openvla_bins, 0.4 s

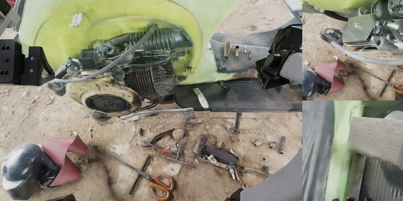R 441 -93 580, 57 0 82, 23 96 -16, 27. L -257 -54 323, 0 7 100, 100 -1 0, 92. Camera 755, 0 -52 -86

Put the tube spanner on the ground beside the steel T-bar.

130 128 131 128 129 128 74 128 128 128 128 128 128 255
